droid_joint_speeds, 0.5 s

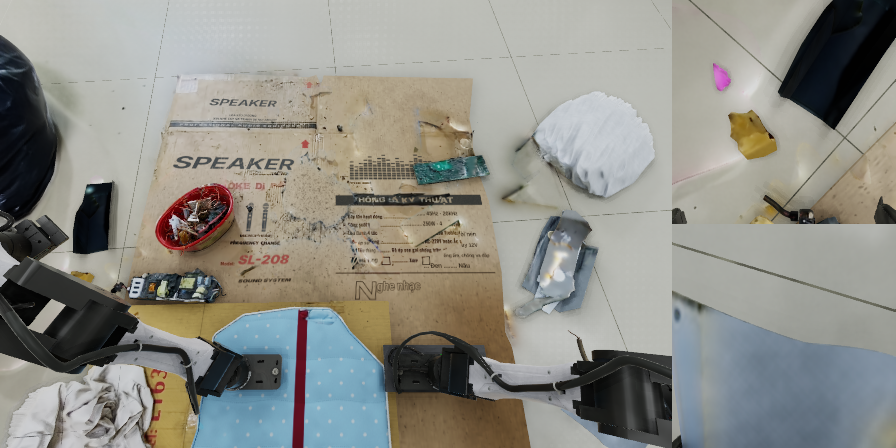R joints -102 112 86 -60 -13 -31, -39 -603 100, 22 -12 -97, -92 -35 -17, 86. L joints 62 109 94 -53 8 16, 226 612 176, 29 29 -91, 71 -70 0, 92. Camera -1 -2 834, 40 1 -92, 0 -100 -1

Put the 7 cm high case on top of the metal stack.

[0.01, 0.00, 0.01, -0.01, 0.01, 0.00, 0.50, 0.00, 0.00, 0.00, 0.00, 0.00, 0.00, 0.00]
